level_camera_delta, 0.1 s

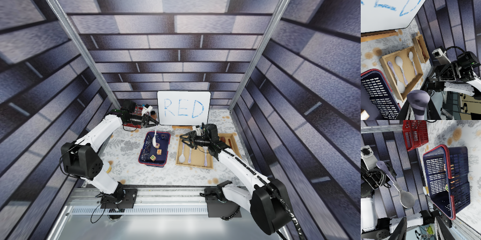R 14 578 322, -90 33 30, 28 94 -21, 39. L -152 536 408, 92 39 6, 39 -86 -33, 22. Camera 799, 0 77 63, 100 0 0

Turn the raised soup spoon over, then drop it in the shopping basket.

R515546501493506472494 L460516486511514523478
